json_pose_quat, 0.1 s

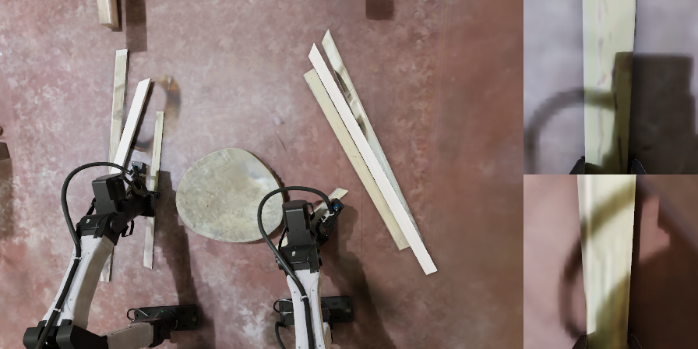R 251 -233 15, 12 -13 -98, -80 -60 -2, 23. L 374 213 15, 19 -4 -98, -23 -97 -1, 27. Camera 422 -251 903, -3 15 -99, -13 -98 -14
{"right": {"position": [0.251, -0.233, 0.015], "rotation": [0.032, 0.892, -0.444, 0.085], "gripper": 0.023}, "left": {"position": [0.374, 0.213, 0.015], "rotation": [0.008, 0.989, -0.115, 0.096], "gripper": 0.027}}

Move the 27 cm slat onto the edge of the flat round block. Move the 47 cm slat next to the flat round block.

{"right": {"position": [0.251, -0.235, 0.013], "rotation": [0.043, 0.891, -0.444, 0.086], "gripper": 0.008}, "left": {"position": [0.375, 0.211, 0.016], "rotation": [0.014, 0.988, -0.116, 0.097], "gripper": 0.010}}
